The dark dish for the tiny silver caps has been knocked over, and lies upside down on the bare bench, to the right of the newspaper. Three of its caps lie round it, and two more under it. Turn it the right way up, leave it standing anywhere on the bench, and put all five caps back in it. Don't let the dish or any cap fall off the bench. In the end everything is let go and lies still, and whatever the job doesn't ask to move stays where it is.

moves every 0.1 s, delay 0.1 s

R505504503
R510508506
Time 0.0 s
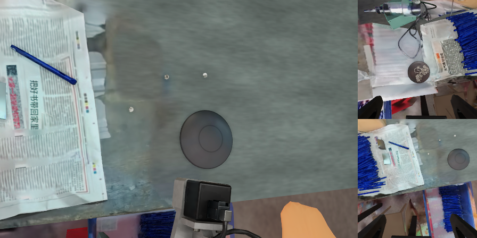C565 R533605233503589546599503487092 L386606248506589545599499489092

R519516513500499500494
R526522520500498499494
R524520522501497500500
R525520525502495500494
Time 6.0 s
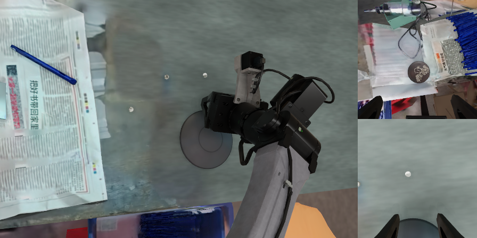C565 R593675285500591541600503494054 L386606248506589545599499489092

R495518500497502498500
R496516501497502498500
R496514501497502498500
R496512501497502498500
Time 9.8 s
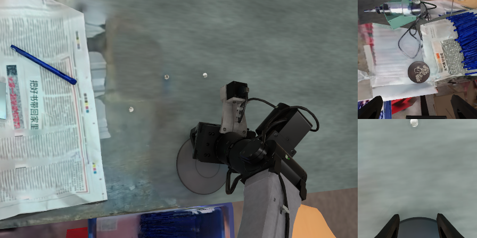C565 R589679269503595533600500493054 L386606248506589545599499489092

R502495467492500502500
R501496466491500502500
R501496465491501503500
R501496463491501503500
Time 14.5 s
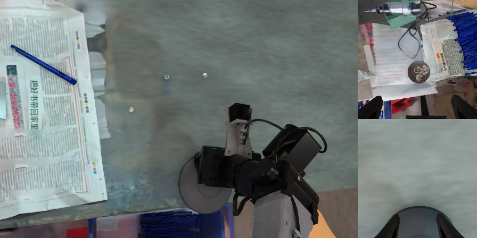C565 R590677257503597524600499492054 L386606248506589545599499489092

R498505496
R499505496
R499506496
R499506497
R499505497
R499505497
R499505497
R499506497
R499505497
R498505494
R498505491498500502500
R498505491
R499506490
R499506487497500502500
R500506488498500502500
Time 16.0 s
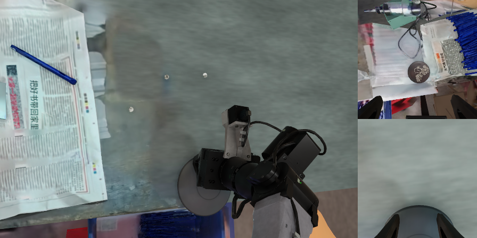C565 R589676256503597523600499493054 L386606248506589545599499489092

R501507490
R501507492
R501507493
R502507493
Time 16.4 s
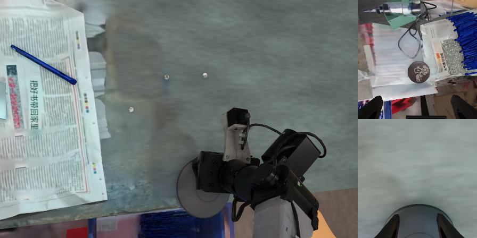C565 R589676255502597523600499493054 L386606248506589545599499489092

R502507493
R502507494
R502507494
R502507494
R502507494
R502507494
R502507494
R502507494
R502507494
R507495503502500498500
R511484512506500494500
R517472517510503491500
R522461522514506489500
R523457523516508488500
R524453527518509488500
R526448528522512489500
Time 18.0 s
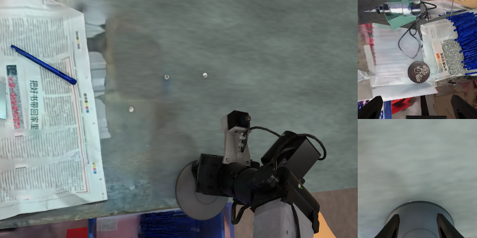C565 R588675253503598520599499489054 L386606248506589545599499489092

R528444530526515490500
R528448525529518494500
R527453523532519498500
R525459522534518501500
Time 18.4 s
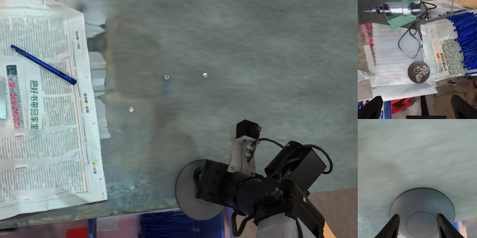C565 R587672247502598522596505471054 L386606248506589545599499489092

R525462525535518503500
R525461527537517502500
R526460528537517502500
R524461522536517502504
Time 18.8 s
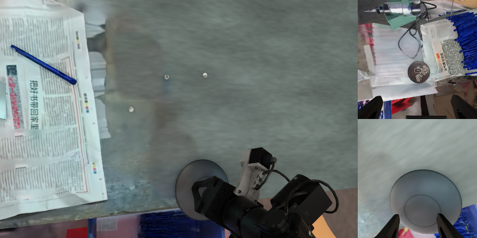C565 R586673241494594534585523453054 L386606248506589545599499489092

R524463519535517503500
R523465515533516504500
R523466512532516504500
R525463513533516502500
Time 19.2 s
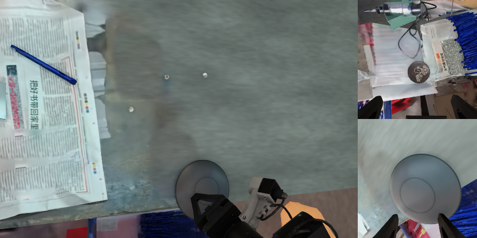C565 R584674234486587547567543440058 L386606248506589545599499489092

R525460513533515501500
R530455513534516499500
R533453512534516497500
R532454510534516497500
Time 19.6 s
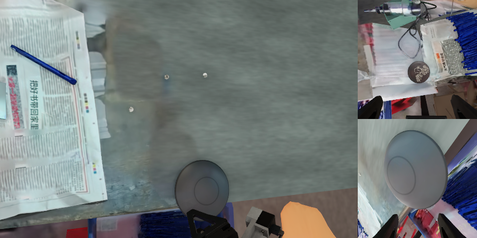C565 R581675227482578560542561433058 L386606248506589545599499489092

R532456508533515496500
R532457507532515496500
R533458505531515495500
R534463507530514494500
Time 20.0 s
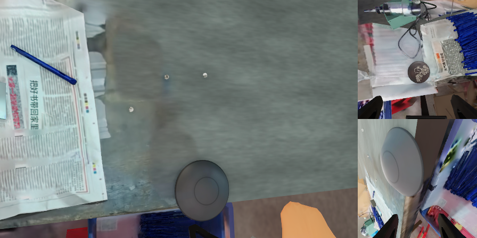C565 R579675221483566573515575435058 L386606248506589545599499489092

R535469510529514494500
R537477515528513492500
R538485517527512492500
R538489518525510490500
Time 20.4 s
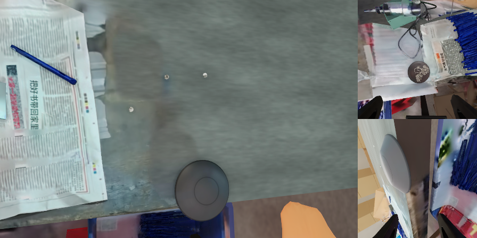C565 R579677220489555583493582444058 L386606248506589545599499489092

R539488517523508489500
R540482524520505484500
R540478531518502480500
R538475535516499478500
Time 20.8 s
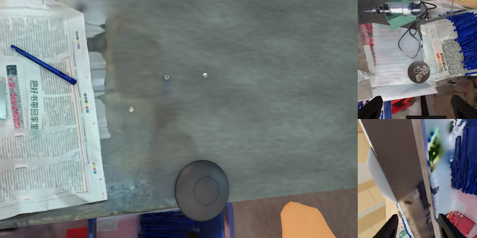C565 R580683221493550586481584450058 L386606248506589545599499489092

R533474537515497478500
R532473535514497479500
R531473531513497479500
R530473528512498479500
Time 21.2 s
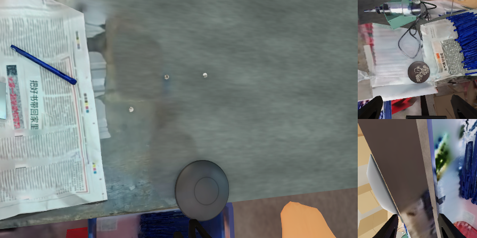C565 R581684226495548588481586452058 L386606248506589545599499489092

R529473527511497479500
R528474526511497480500
R528475526511497480500
R529475526511498480500
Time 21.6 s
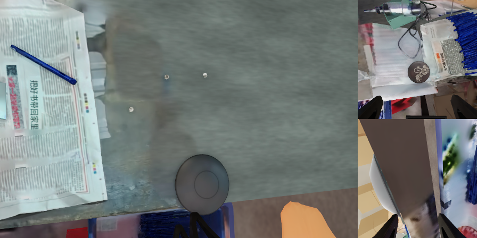C565 R582684230495546588481587454058 L386606248506589545599499489092

R528474524510498480500
R528474521510498480500
R528474519510497480500
R528474518510497480500
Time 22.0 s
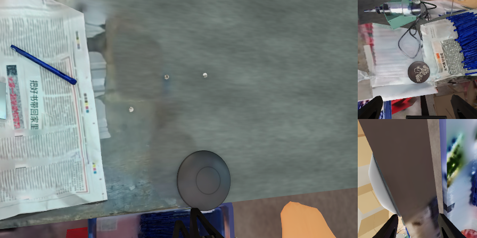C565 R582684231495546589481587454058 L386606248506589545599499489092

R528474518510497480500
R527474518510497480500
R527474517510497480500
R525476514509498482500
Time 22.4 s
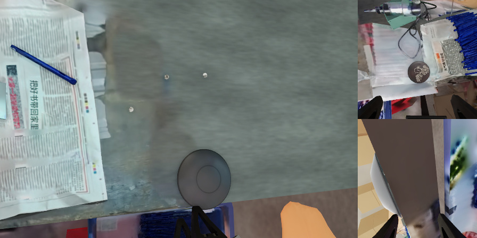C565 R583683233496545589484588455058 L386606248506589545599499489092

R520479511508499484500
R514483508507499487500
R510486506506499490500
R508488504505499492500
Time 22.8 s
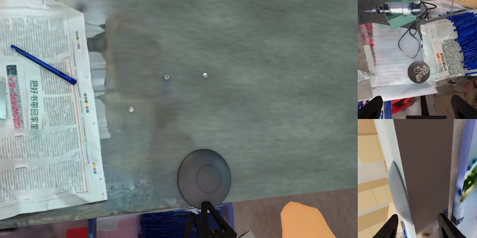C565 R587680235499542591492591458058 L386606248506589545599499489092

R506491503504499494500
R504494502503499495500
R503496501501500497500
hold
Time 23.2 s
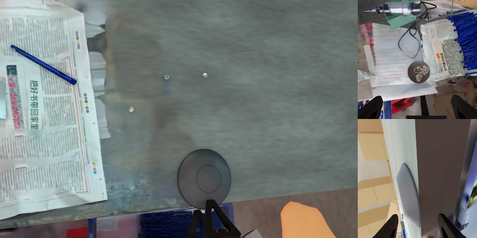C565 R589678236500538592497592462058 L386606248506589545599499489092

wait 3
R500498494
R500495488
R499489482498498498500
R498482478497496497500
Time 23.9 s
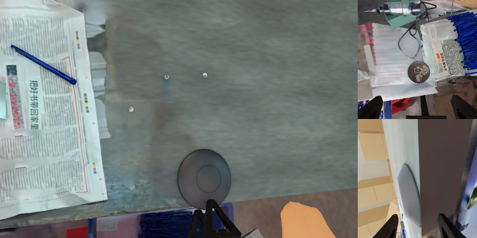C565 R589678235500539592497592461058 L386606248506589545599499489092

R499474482496493494500
R499470488495490492500
R496470493493488491500
R492473493492487492500
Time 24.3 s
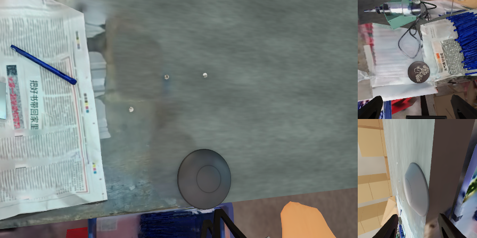C565 R591670232497542591508590458058 L386606248506589545599499489092

R490477494490486492500
R490481497488485491500
R490488502486483489500
R488494508484481487500
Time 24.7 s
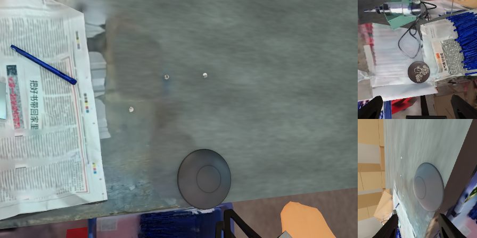C565 R592663232490549587523586455058 L386606248506589545599499489092

R487499512483480486500
R488504512481480486500
R490509510480481487500
R492514509480481488500
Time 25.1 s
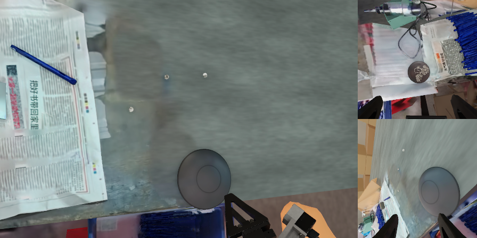C565 R591659239485558580545576453058 L386606248506589545599499489092

R492516508479481488495
R492516507479481488495
R492514507479481487500
R492513506479481487500
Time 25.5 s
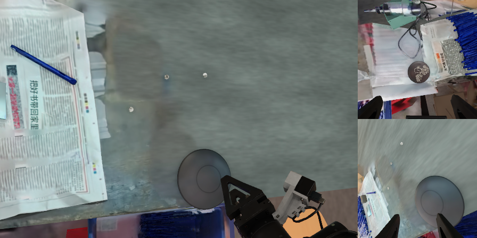C565 R591660248482572567568558455053 L386606248506589545599499489092

R494513505478481487500
R495514505478481487500
R495516505478480486500
R494518505478480486500
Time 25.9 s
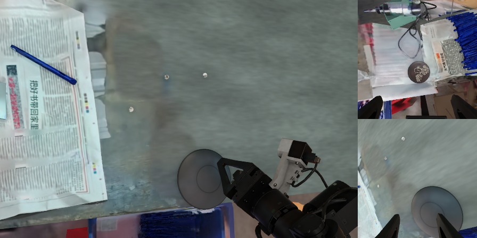C565 R591660256484583554584540463053 L386606248506589545599499489092

R495520505477480486500
R497521505477481486500
R498521505477481486500
R498521504477481485500
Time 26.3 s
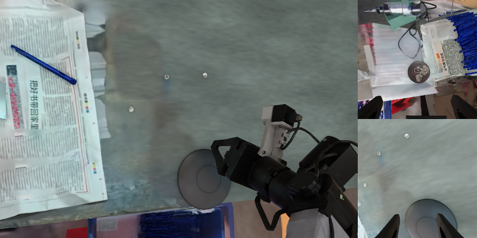C565 R591663264490591540595521477053 L386606248506589545599499489092

R499525501478482486500
R499528498479484487500
R500525491482489491500
R501525486485493494500
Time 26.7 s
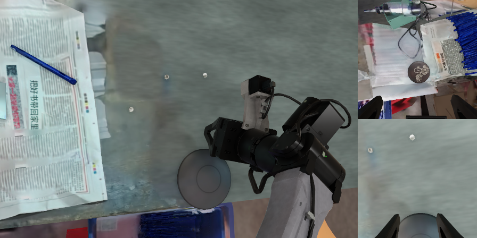C565 R590669270498596528599505491053 L386606248506589545599499489092

R502523483488495496500
R502523484489497497500
R499526484490497499500
R498527485490497499500
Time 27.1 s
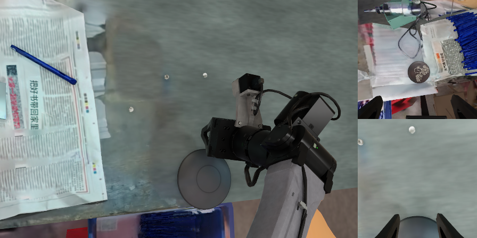C565 R591671269500597524600502493053 L386606248506589545599499489092

R498527486491498500500
R499525488492498499500
R499523488492498499500
R498523488492498499500
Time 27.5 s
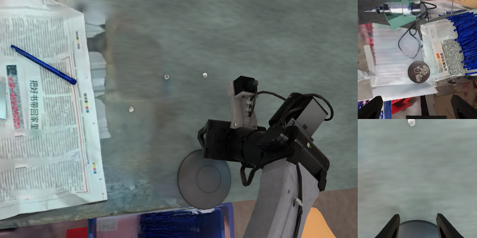C565 R591674269500597523600502494053 L386606248506589545599499489092

R498523488492498499500
R498521488492499500500
R498519488492499500500
R498517488492499500500
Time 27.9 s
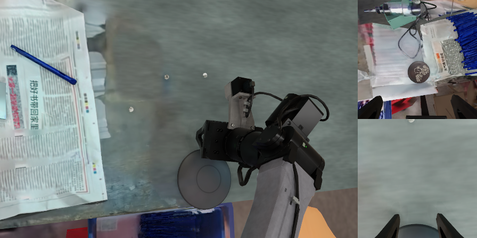C565 R591676269500597523600502494053 L386606248506589545599499489092

R498515488492499500500
R498514488493499499500
R498514488493499499500
R498512489493498500500
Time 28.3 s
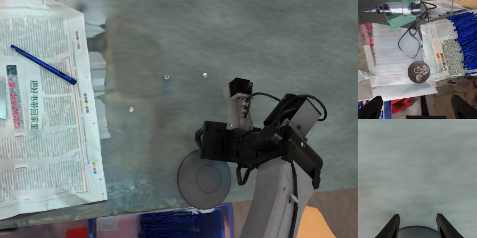C565 R591678268500598521600501494053 L386606248506589545599499489092

R498508492495499500500
R498504495497499500500
R499504496
R498504496
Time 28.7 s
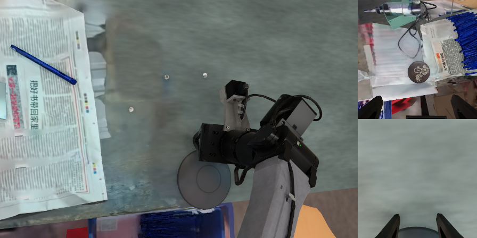C565 R591679267501598519600500495053 L386606248506589545599499489092

R498504496
R499504497
R499504497
R498503497
R498503497
R498503497
R498503497
R499503497
R499503497
R498503497
R499503497
R498500495
R498497492498500501500
R498497487497500501500
